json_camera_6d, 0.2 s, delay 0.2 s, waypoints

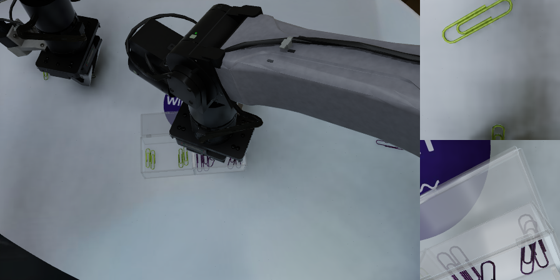R 7 14 562, 2 37 93, 93 33 -16, 9. L -214 -114 635, -2 39 92, 21 -90 38, 24. Camera 567, 0 -36 -93
{"right": {"position": [0.007, 0.014, 0.562], "rotation": [0.363, -0.867, 0.342, 0.932, 0.329, -0.155], "gripper": 0.009}, "left": {"position": [-0.214, -0.114, 0.635], "rotation": [-0.978, -0.196, 0.066, 0.206, -0.901, 0.381], "gripper": 0.024}}

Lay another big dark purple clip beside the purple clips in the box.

{"right": {"position": [0.005, 0.017, 0.575], "rotation": [0.173, -0.917, 0.360, 0.985, 0.160, -0.068], "gripper": 0.004}, "left": {"position": [-0.214, -0.118, 0.642], "rotation": [-0.976, -0.207, 0.065, 0.217, -0.907, 0.360], "gripper": 0.023}}
